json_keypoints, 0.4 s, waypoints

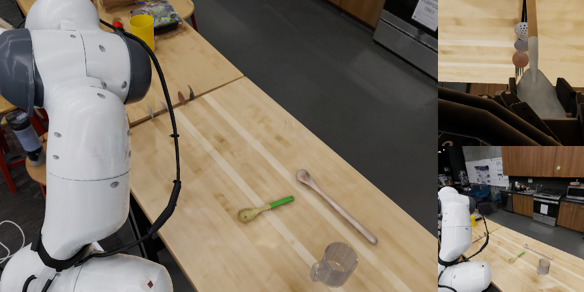R 389 557 180, 69 -16 -70, 20 98 -3, 51. Camera -12 -292 919, 46 47 -75, 71 -71 0
{"arm": {"points": [305.8, 576.7, 263.9, 381.7, 522.2, 180.6, 396.2, 592.0, 178.8]}}

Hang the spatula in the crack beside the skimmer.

{"arm": {"points": [336.9, 577.4, 165.7, 415.8, 544.7, 80.0, 422.0, 576.1, 79.7]}}
